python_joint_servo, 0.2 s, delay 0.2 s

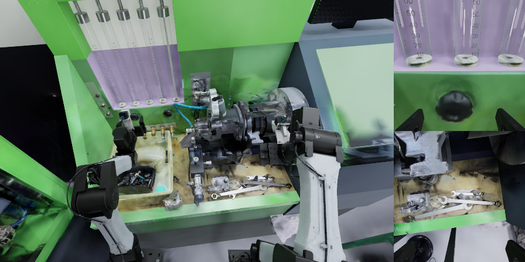R joints -14 78 98 -84 -5 -12, 276 -279 306, 44 -1 -90, 0 -100 0, 95. L joints 9 108 58 49 3 0, 542 308 231, 99 11 -1, 11 -99 0, 76. Camera -60 -31 830, 66 4 -75, 2 -100 -3
right.servo_j([-0.240, 1.358, 1.702, -1.472, -0.094, -0.217])
right.gripper.move(0.095)
left.servo_j([0.159, 1.879, 1.013, 0.857, 0.047, -0.008])
left.gripper.move(0.076)

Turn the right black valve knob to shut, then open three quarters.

left.servo_j([-0.082, 1.894, 0.975, 0.898, -0.203, -0.010])
